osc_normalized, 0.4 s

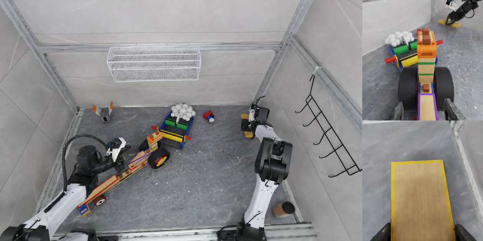R 557 -476 46, 64 -17 -75, -18 -98 7, 66. L 330 153 184, 59 -75 -29, -78 -62 2, 45. Camera -67 -30 912, 61 -4 -79, -5 -100 2

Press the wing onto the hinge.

[0.002, 0.002, 0.010, 0.000, 0.000, 0.000, 0.44, 0.000, 0.000, 0.000, 0.000, 0.000, 0.000, -0.01]
